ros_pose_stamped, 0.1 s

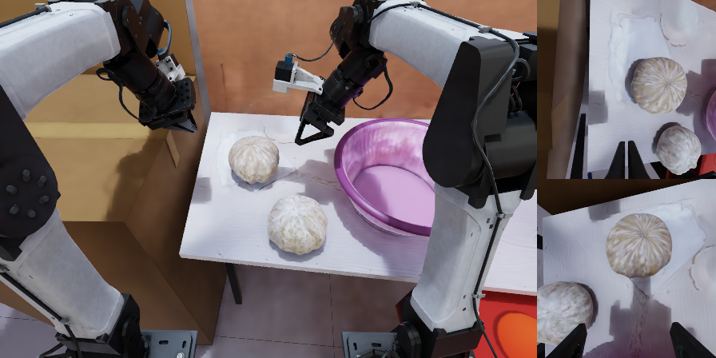R 383 -65 170, 2 51 -86, 98 -19 -9, 76. L 372 160 182, 28 -29 -91, 7 -95 32, 5. Camera -81 0 558, 64 1 -76, 1 -100 0
right_pose: {position: {x: 0.3829, y: -0.0649, z: 0.1704}, orientation: {x: -0.751, y: -0.604, z: -0.177, w: 0.200}}
right_gripper: {position: 0.0757}
left_pose: {position: {x: 0.3719, y: 0.1598, z: 0.1821}, orientation: {x: 0.977, y: 0.057, z: 0.136, w: 0.155}}
left_gripper: {position: 0.0049}

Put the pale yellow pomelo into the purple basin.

right_pose: {position: {x: 0.4166, y: -0.0289, z: 0.1395}, orientation: {x: -0.609, y: -0.710, z: -0.230, w: 0.268}}
right_gripper: {position: 0.0843}
left_pose: {position: {x: 0.3950, y: 0.1258, z: 0.1404}, orientation: {x: 0.971, y: 0.067, z: 0.108, w: 0.202}}
left_gripper: {position: 0.0000}
